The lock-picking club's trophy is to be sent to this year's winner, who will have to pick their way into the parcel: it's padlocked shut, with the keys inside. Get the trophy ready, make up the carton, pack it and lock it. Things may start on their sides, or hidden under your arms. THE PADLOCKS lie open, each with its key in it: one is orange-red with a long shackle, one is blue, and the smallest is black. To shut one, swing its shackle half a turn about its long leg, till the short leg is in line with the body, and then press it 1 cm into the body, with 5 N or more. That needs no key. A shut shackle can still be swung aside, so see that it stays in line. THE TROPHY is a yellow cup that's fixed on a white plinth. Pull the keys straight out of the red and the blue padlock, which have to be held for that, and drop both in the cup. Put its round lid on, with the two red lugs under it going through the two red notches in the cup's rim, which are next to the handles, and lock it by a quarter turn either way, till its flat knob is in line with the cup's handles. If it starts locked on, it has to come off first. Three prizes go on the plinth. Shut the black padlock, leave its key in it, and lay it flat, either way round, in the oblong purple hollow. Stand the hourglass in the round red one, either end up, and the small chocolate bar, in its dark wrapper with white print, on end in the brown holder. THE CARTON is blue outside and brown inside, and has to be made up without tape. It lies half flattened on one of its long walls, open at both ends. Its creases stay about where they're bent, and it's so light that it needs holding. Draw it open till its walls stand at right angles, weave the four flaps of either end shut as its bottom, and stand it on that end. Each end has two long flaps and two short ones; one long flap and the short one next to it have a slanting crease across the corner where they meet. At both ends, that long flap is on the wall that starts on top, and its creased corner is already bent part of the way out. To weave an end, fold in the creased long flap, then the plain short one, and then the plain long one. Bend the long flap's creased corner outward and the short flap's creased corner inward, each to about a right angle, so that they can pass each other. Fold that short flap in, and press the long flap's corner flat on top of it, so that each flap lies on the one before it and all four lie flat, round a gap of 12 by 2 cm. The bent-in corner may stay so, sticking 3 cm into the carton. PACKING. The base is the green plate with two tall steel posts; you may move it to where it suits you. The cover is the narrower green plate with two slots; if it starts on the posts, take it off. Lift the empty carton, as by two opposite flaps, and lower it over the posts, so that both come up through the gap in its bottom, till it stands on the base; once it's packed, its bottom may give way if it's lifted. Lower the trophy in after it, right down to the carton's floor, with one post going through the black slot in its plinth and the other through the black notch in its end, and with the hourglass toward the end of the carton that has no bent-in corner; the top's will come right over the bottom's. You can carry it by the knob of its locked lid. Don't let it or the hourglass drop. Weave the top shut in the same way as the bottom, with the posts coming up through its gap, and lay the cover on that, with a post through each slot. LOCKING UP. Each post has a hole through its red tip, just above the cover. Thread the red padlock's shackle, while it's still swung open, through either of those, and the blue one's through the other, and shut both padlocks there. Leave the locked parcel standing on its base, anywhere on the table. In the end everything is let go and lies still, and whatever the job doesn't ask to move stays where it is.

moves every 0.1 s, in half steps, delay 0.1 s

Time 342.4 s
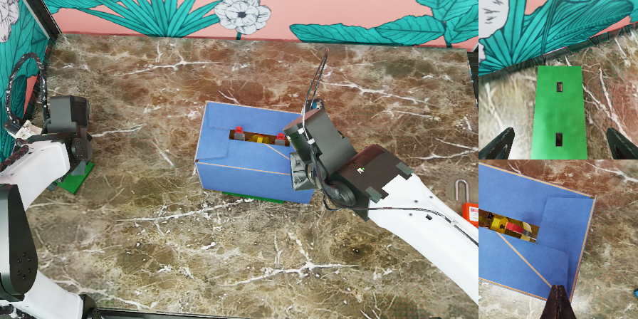C565 R526671327494585552599500511000 L389700345439573530544500590096

R504486498502504498500
R500486502
R498486504
R500484504
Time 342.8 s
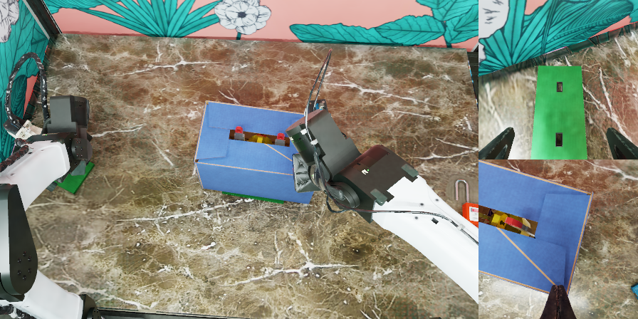C565 R526671326494586551599500511000 L389700345439573530544500590096

R500484504504504498500
R500484504504504498500
R500484504504504498500
R500484506504504498500
R500484506504504500500
R500488506504504498500
R502492504
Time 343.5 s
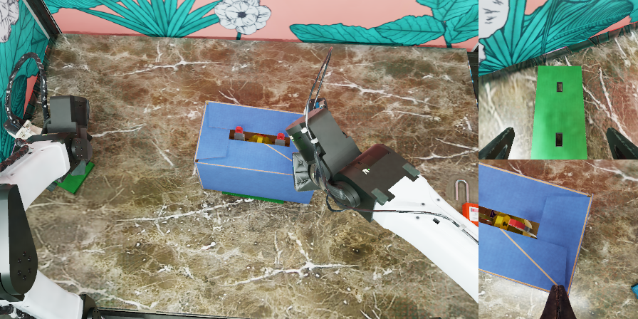C565 R526670326494586551599501510000 L389700345439573530544500590096

R502492504
R502492504504504498500
R502492504504504498500
R502492504504504498500
R502492504
R502492504
R502492504
R502492506
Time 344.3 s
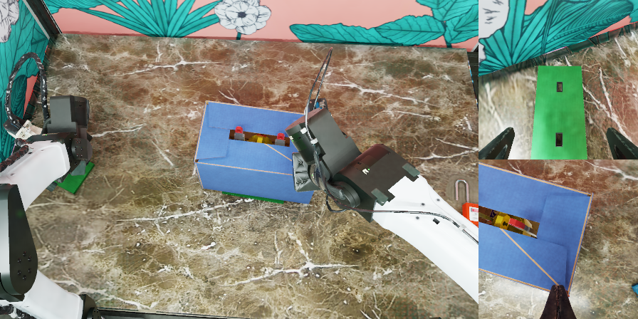C565 R526670326494586551600501510000 L389700345439573530544500590096

R504494506
R502496504
R504498502
R502498502
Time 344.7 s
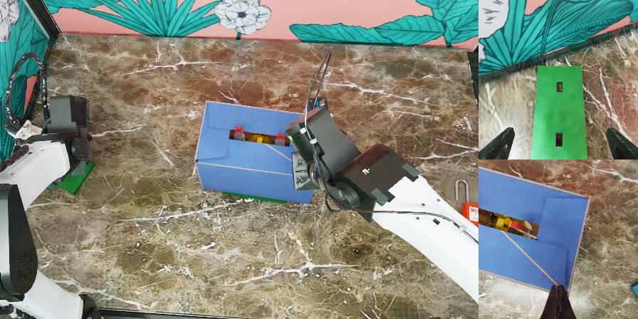C565 R526669326495585552600501509000 L389700345439573530544500590096

R502498502
R502498502
hold
R502498504
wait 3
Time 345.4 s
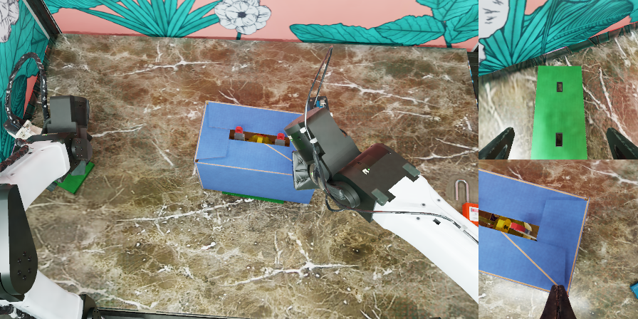C565 R526668326495585553600501509000 L389700345439573530544500590096

hold
R491502489491478521500 L502524500500504498500
R480498477483456543500 L504548500502506496500
R489484461476436560500 L504570500502508496500
R500470448474426564500 L504578506502508496500
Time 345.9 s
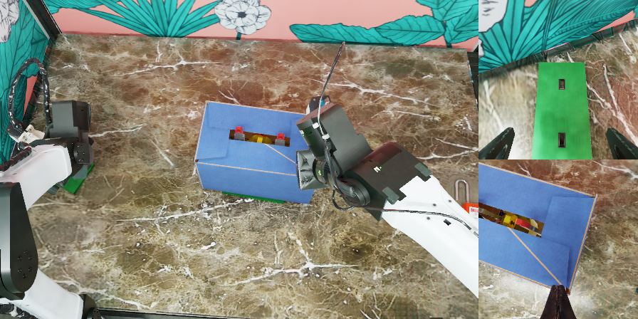C565 R527668325483586548598511516000 L390705343439574529545501590096

R499458450479420568500 L497562514504508494500
R495456452479418568500 L489546521504506494500
R499450458484422565500 L486522533506506494500
R504440468490428565500 L486516535504506496500
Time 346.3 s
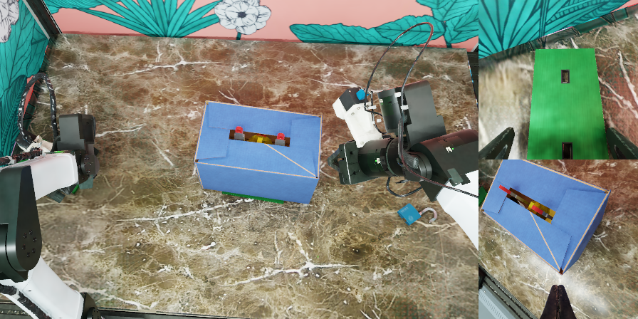C565 R534662323449580530584540537000 L388714343439573530545502589096

R504456474498440552500 L492506531504506496500
R503468480503452538500 L498502524504506496500
R490480477502464528500 L499502514502504496500
R486484477502476522500 L497500508502500498500
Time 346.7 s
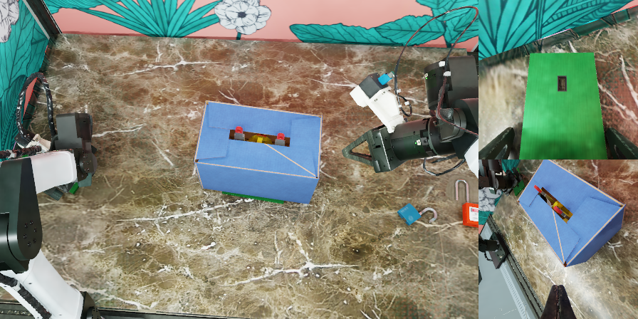C565 R538656324430570516565553554000 L387715345439573530546501589096

R491488483505486510500 L499500508
R499488492510494499500 L499502508
R500488494508496499500 L499502508
R498488494508498499500 L499502508
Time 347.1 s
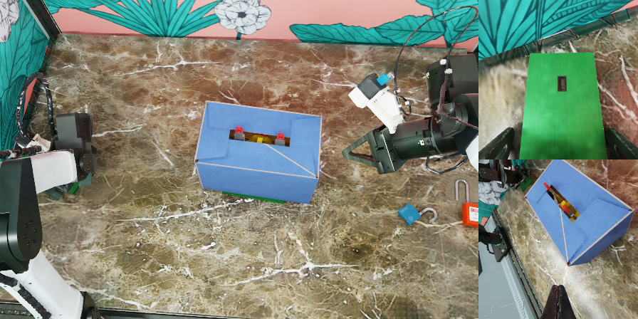C565 R538656323429569514562552559000 L387715345439573530546501589096

R496488494506496504500 L499500508
R496490494504496504500 L499500508
R495492492502496506500 L499500508
R494492494502496506500 L499500508
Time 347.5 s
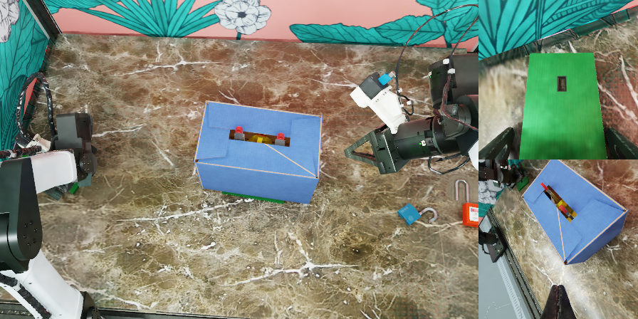C565 R539655323430570515563550559000 L387715345439573530546501589096

R493492492502496506500 L499500508
R493492492502496506500 L498500506
R493490492503496508500 L500500504
R493490492503496508500
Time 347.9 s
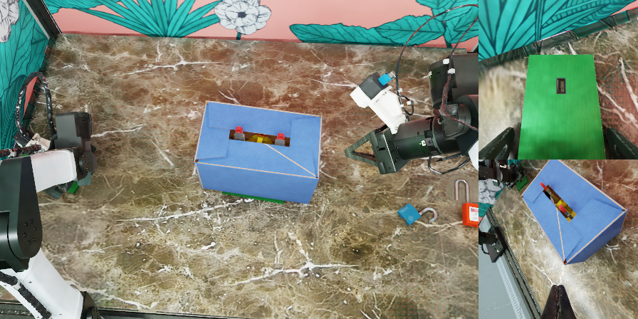C565 R539655323431570516563549559000 L386715345439573530545501589096

R493490492503496508500 L502500504
R493490492503496508500 L502500504
R491490493503496508500 L502500504
R491492493503496508500 L502500504
R491494493500496506500 L502500504
R492496495498496506500 L502500504
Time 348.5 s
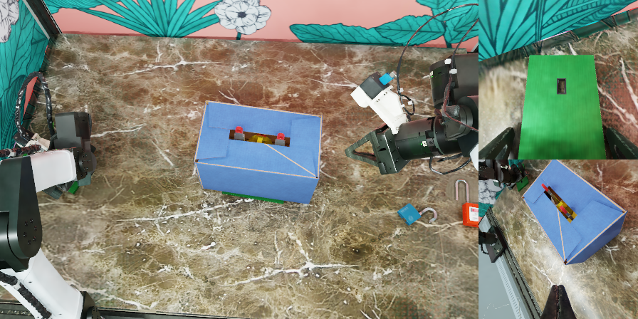C565 R539654323431570516563549560000 L386715345439573530545501589096

R492498495498496506500 L502500504
R494498494498498506500 L502500504
R494498494498498506500
R494498494498498506500
R494498494498498506500
R494498494498498506500
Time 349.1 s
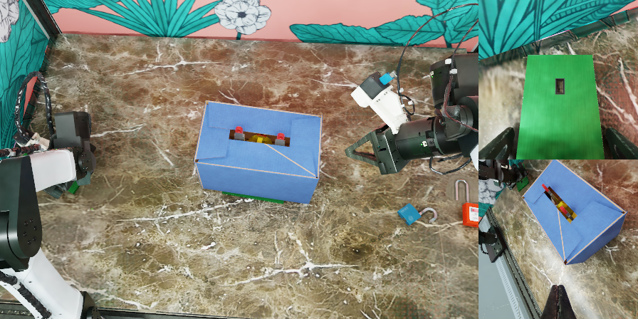C565 R539654323430570517563548561000 L386715346439573531545500589096

R494498494498498506500
R494500494498498504500
R496502496
R498504496
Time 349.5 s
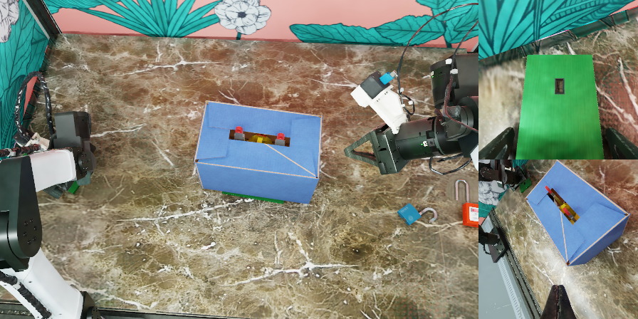C565 R538654323429569516562549561000 L386715346439573531545500589096

R500504496
R500504496
R498506496
R498504496
R498506496
R500506496
R500506496 L500500500500500500472
R500506496 L500500500500500500472
R498506496 L500500500500500500484
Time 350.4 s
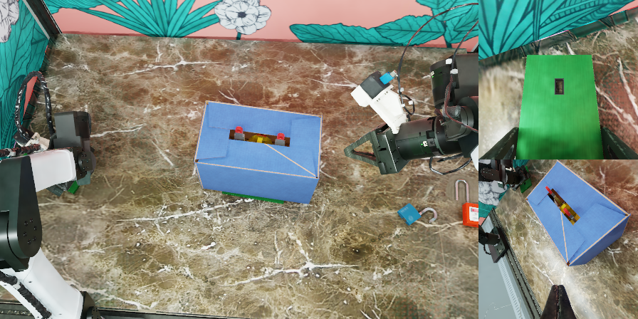C565 R538653323429568516562549561000 L386715346439573531546500589084

R498506496 L500500498500500500487
R500504498 L500500498500500500487
R500504498 L500500498500500500487
R500504498 L502502494496500500490
R498504498 L501504490494500498490
R498504498 L502468494498500498490
R500504498 L502432500504500500490
R500504498 L526404504506516498490
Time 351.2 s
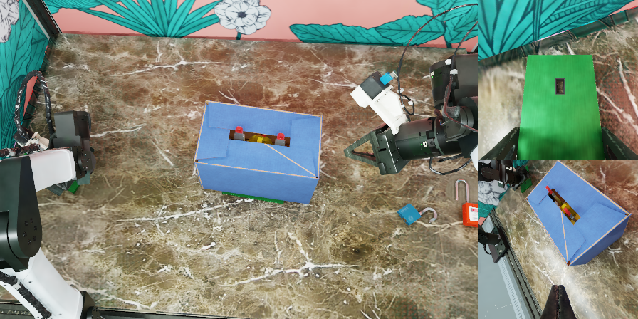C565 R538654323429568516562550561000 L386715346440574530546501589082

R500504498 L547380515510530497490
R498504498 L579374519514552499490
R500504498 L605384513512570499490
R500504498 L623390506510584501490
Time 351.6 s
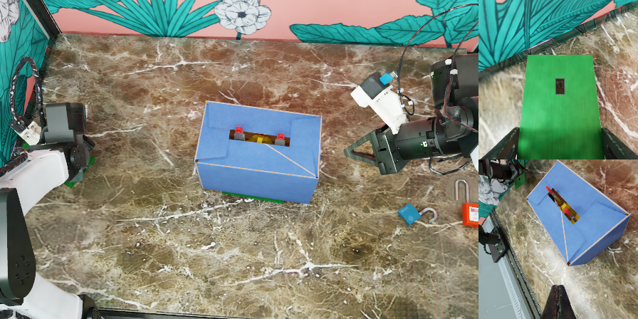C565 R538654323429568516562550561000 L394701347449575541559497580082

R500504498 L626396499506590502490
R498504498 L628394501508592503490
R500504498 L633390505512594503490
R500504498 L637402505512598503490
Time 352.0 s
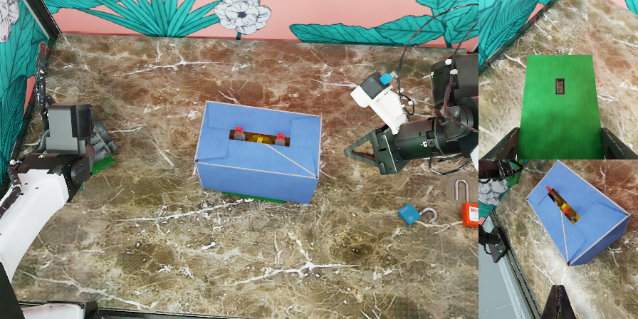C565 R538654323429568516562550561000 L413688346473575560588495547082

R500504498 L639408509510598501490
R500504498 L639404509514598499490
R500504498 L641400504516598497490
R500504498 L640396498520600495490
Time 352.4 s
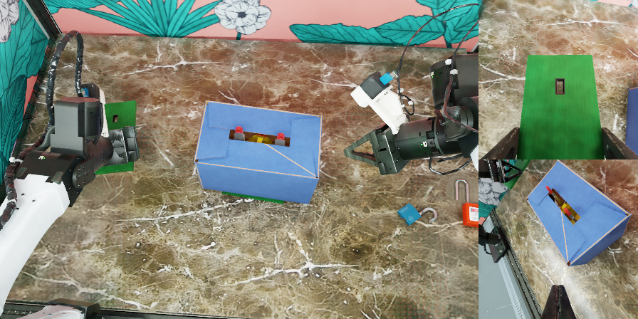C565 R538654323429568516562550561000 L433680345503577563600494502082

R500504498 L640394494524600494490
R500504498 L640400490524600492490
R500504498 L642408488519600491490
R500504498 L639422484515600491490
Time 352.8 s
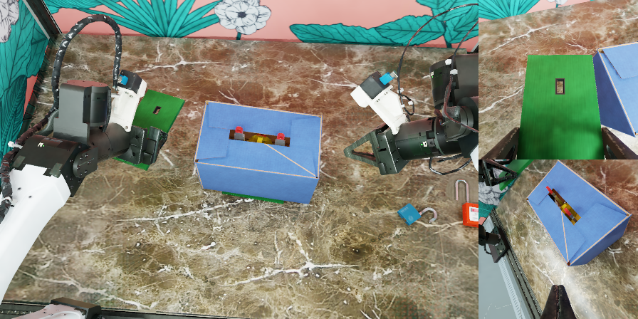C565 R538654323429568516561550561000 L452669344533575557590494456082

R498504498 L637428479515600489490
L634434471513598487490
L634438465511598485490
L630442461509598485490
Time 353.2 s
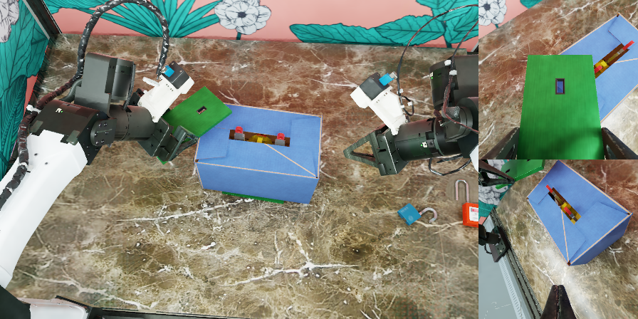C565 R538654323429568516561550561000 L470664343556575536561493421082

L627448457505598484490
L621452452503598482490
L617456446499596482490
L608466461503590484490
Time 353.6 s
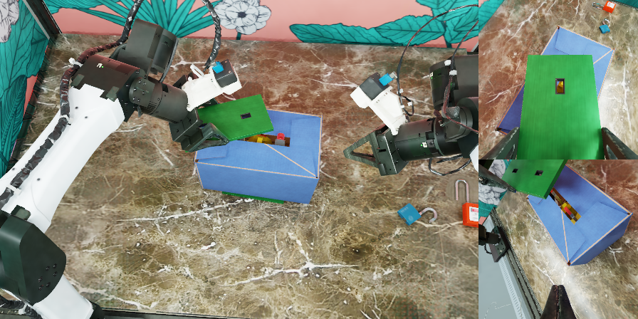C565 R538654322429568516561550561000 L488661342567574508520492402082

L599472475509584485490
L569484485511558483490
L541492487511536483490
L513498479503518492490
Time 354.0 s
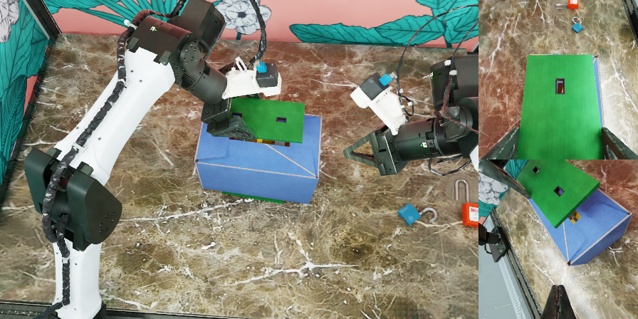C565 R538654322429568516561550561000 L502663344566574489485498401082

L503498488504508498490
L505492490502506498490
L505492488
L507488487498504494490
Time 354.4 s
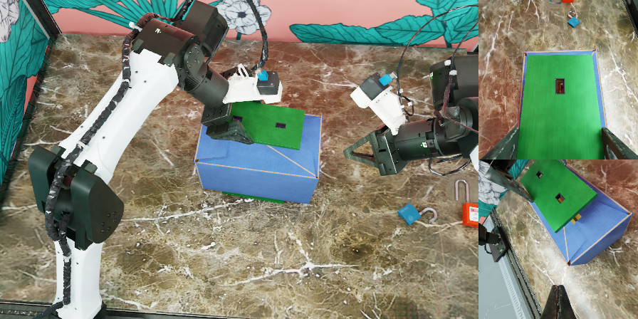C565 R538654322429568516561550561000 L502665344564576488481501402082

L509486487498504494490
L509484485497504492490
L509484485497502492490
L509484485495502492490
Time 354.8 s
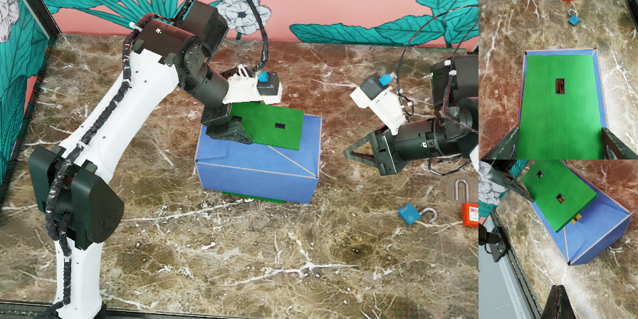C565 R538654322429568516561550561000 L502665344564576488481501402082

L509482485497502492490
L511480487497502492490
L511480487497502492490
L511478487497502492490
L511480487497502492490
L511480487497502492490
L511478487497502492490
L511480487497502492490
L511480487497502492490
L509478487497502492490
L509478487497502492490
L511478487497502492490
L511486491501502490490
L510492495503502488490
L510492493501502490490
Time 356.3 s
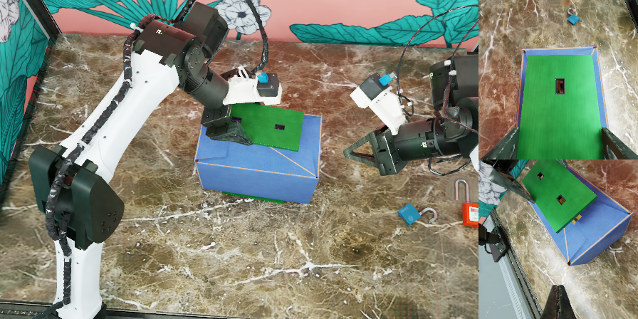C565 R538654322429568516561550561000 L502667344564576487481500402082

L507476489501502490490
L507468491503502490490
L507468489503502490490
L507468489503502490490
L507468489503502490490
L507468489501502490490
L505468490501502490490
L505468490501502490490
L505468490501502490490
L505468488501502490490
L505468488501502490490
L505470490501502492490
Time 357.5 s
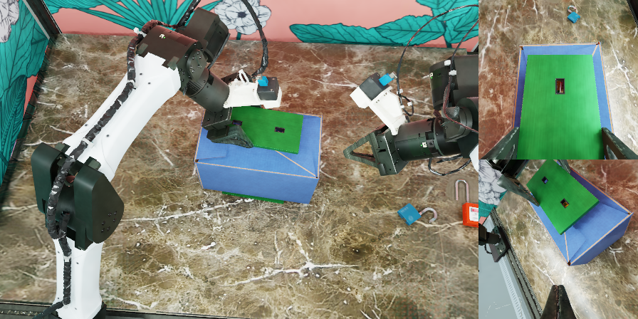C565 R538654322429568516561550561000 L502669344564576487481499402082

L505468490501502492490
L505468490501502492490
L505470490501502492490
L505470490501502492490
L505468490501502492490
L505468490501502492490
L505468490501502492490
L505470490501502492490
L505468490501502492490
L505470490501502492490
L505470490501502492490
L505470490501502492490
L505470490501502492490
L505470490501502492490
L505472490501502492490
L505478492499500492490
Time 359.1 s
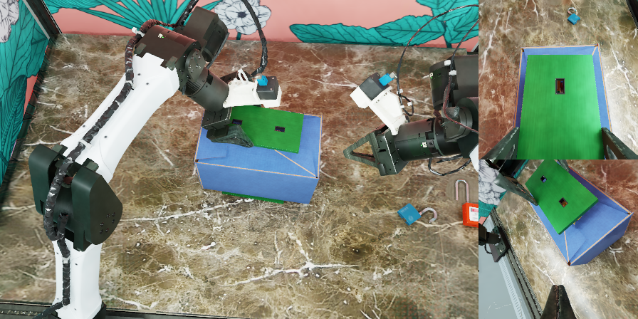C565 R538654322429568516561550561000 L502667344565575488480501402082

L504490494
L504500496
L504506498
L504506500
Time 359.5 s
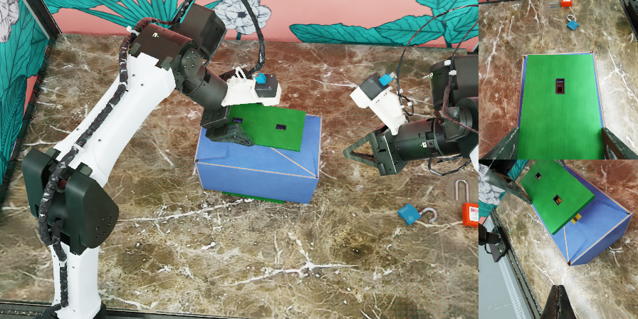C565 R538654322429568516561550561000 L502665343567574488480502402082

L504506500
L504506500
L504510502
L504512504500500500490
L506532504494500502490
L510552503490500505490
L510548503490500505490
L508546505492500503490
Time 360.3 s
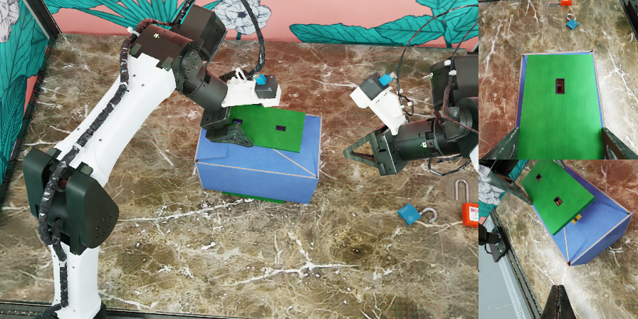C565 R538654322429568516561550561000 L502666343566574488480501402082

L504524506496500502490
L502508504500498500490
L502506502
L502506504
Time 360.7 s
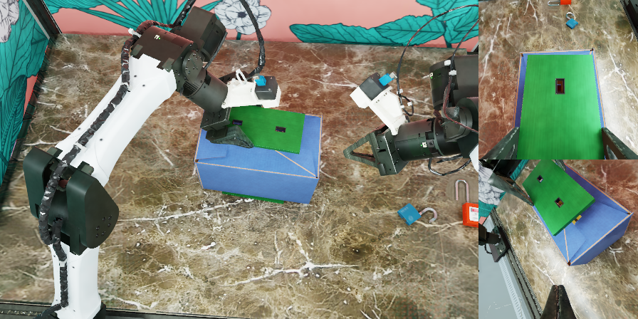C565 R538654322429568516561550561000 L502666343566574487480501402082

L504506502
L504506502
L504506502
L504506504
L504504504
L504504504
L504504504
L504504504
L504504502
L502504504
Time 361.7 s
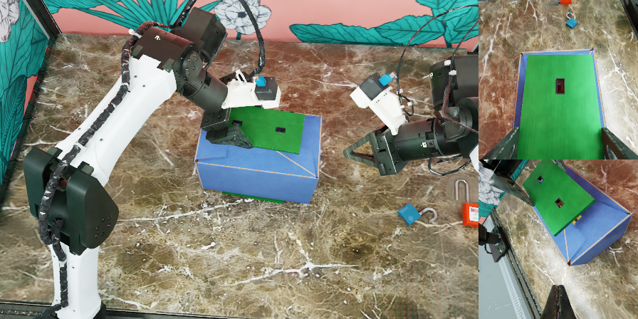C565 R538654322429568516561550561000 L502667343566574487480501402082

L502504502
L502506502
L502506502
L504508502500500500490
L506512504502502498490
L506518504
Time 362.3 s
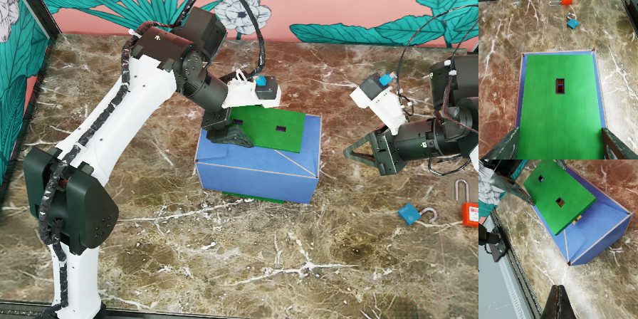C565 R538654322429568516561550561000 L502666343567574488480502402082

L506524502
L506526500500500500490
L506524498
L506512500
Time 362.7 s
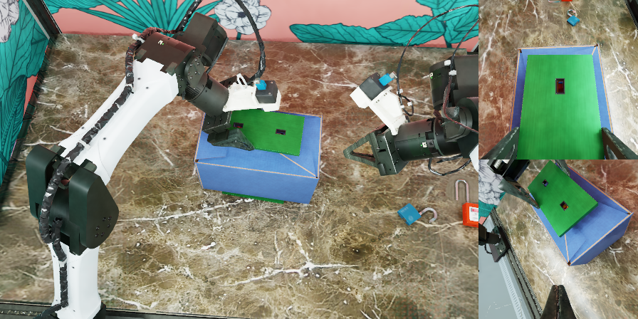C565 R538654322429568516561550561000 L503670343566574487480501402082

L504506502
L502502502500500500490
L498504500
hold
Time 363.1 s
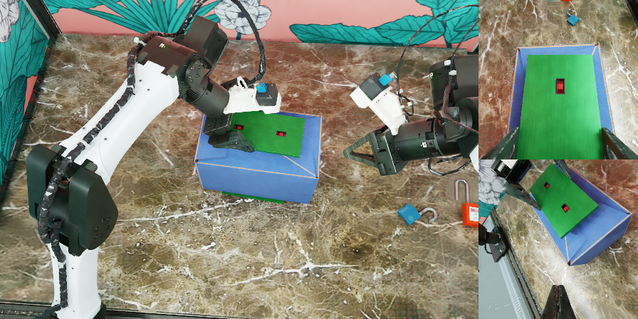C565 R538654322429568516561550561000 L503671343567573487480501402082

hold
L500504498
L502504498
L500504498
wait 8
L502504504502500500490
L505510508504500498490
L505518508
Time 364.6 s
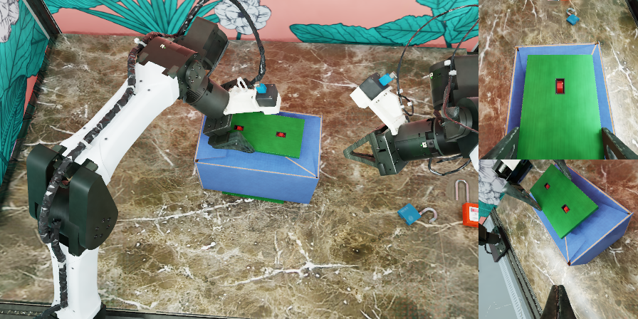C565 R538654322429568516561550561000 L503672343567573487480501402082

L502526506
L498528506502498504490
L493528509503498508490
L493518509505498508490
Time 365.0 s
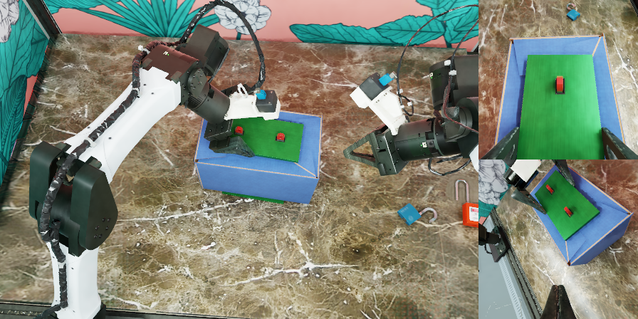C565 R538654322429568516561550561000 L503676343566574487480501402082

L493516509505498508490
L496508504502498504490
L500500500500500500490
hold
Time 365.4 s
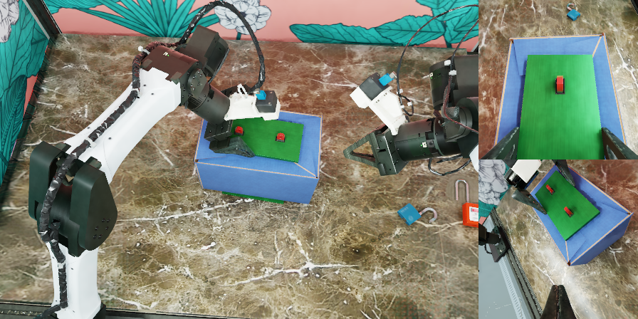C565 R538654322429568516561550561000 L503677343567573487480501402082

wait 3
R528508506509510491540 L498520498492500505515
R557518514519520483540 L496538494487498509515
R593536506522532474540 L493538490485498509512
R618542500526542472526 L489540489485498513500
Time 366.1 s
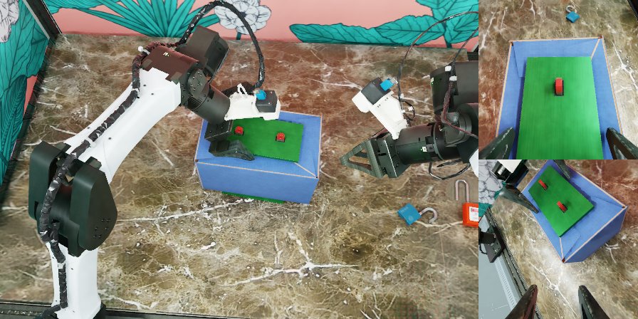C565 R541658322432571519565547559043 L503676343567573486480501402095

R628548491524544470519 L476514494485498513500
R628552491522544470506 L464486498485496513500
R628552493520542469500 L460460503481492509500
R628552493520542469500 L454454507474488508500
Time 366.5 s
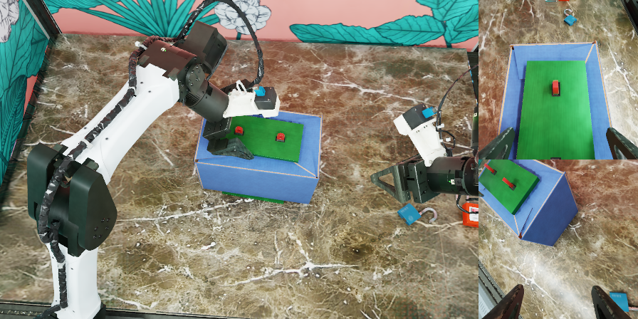C565 R560668318447576538582536544065 L502671342568572486480500402095

R630550493522540466500 L457476509452472507500
R632550491524540466500 L463502513432460505500
R636550493522540464500 L469530516414450506500
R638552493520538465500 L469542522404444507500
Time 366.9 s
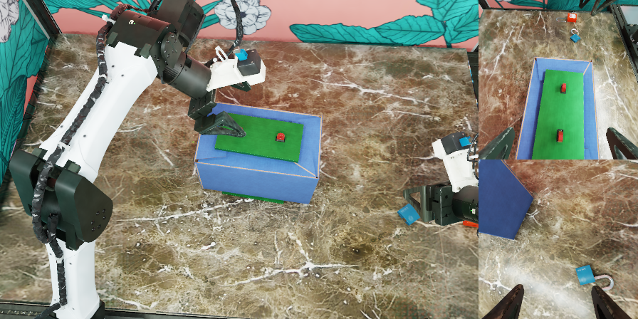C565 R579679314467579551594524524065 L497657346573567487492490401095

R640548494519538463500 L472538524402442507500
R642544492521538460500 L474530526402442505500
R642540490521538458500 L474536528402444503500
R642538488521538458500 L476546532400446503500
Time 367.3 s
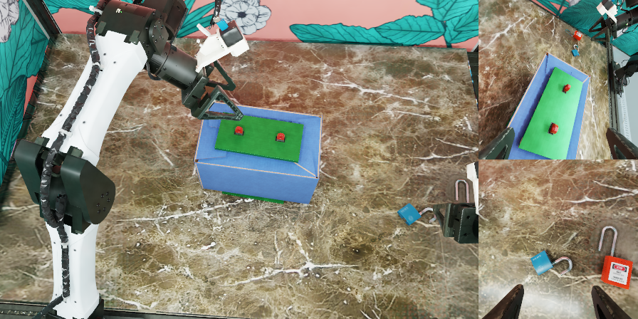C565 R597691309488580559599513503065 L494656350580558484516454413095

R626534489518534465500 L474550534400448501500
R610532490516528471500 L474546534400448501500
R574522491511520479500 L474540530402450501500
R547516489505512486500 L474536528404452499500
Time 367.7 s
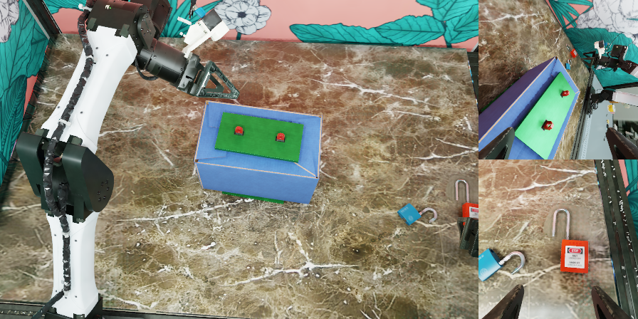C565 R612701305507578562599504485065 L490656355586548484532424444095

R526504494503506490500 L481544521416462502500
R516500497502504494500 L489552517428472505500
R512496499 L497550510448482508500
R512494499502502494500 L499554508461490509500
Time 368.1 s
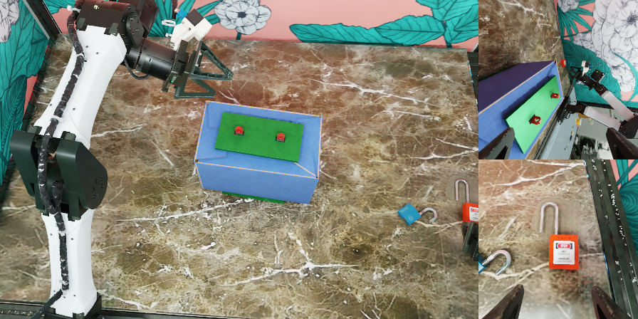C565 R615703304509577563598503482065 L487654357590541486537410476095

R512494499502502494500 L497558508470494508500
R512494499502502494500 L497558508477496510500
R512496499502502494500 L497558508479496509500
R512494499502502494500 L497558508481498509500
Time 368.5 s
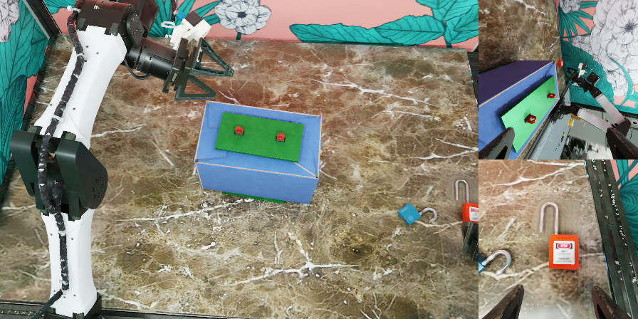C565 R615703304509577563598503482065 L488654357591540486538409483095

R512494499502502494500 L497558508481498509500
R512494499502502494500 L496558506481498509500
R512494499502502494500 L494558506481498509500
R512494499 L496558506483498509500
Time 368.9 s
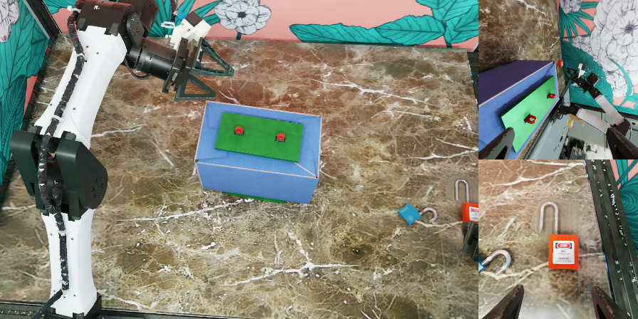C565 R615703304510577563598503481065 L488654357591540486538409484095

R510496501 L496558506483498509500
R508496501 L496558506483498509500
R504496502 L494554506485500509500
R504498500 L494552506485500509500
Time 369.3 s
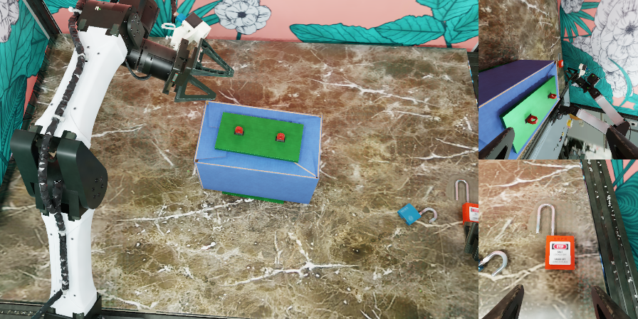C565 R616703304511577563598501481065 L488655357591540486538409485095

L494552506484500507500
L494554506485500509500
L496556506485500509500
L494556506485500509500
